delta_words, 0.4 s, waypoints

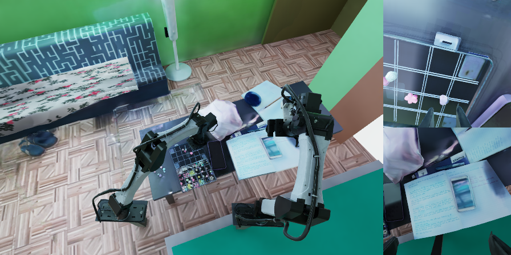R 341 683 410, 0 88 47, 100 0 -1, 92. L 23 961 467, 1 100 0, 83 -1 56, 21. Camera 993, -1 85 52, 100 1 0

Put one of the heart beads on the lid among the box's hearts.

R right 0 L left 3 down 18 near 1 tipnear 1 tipleft 1 close 1
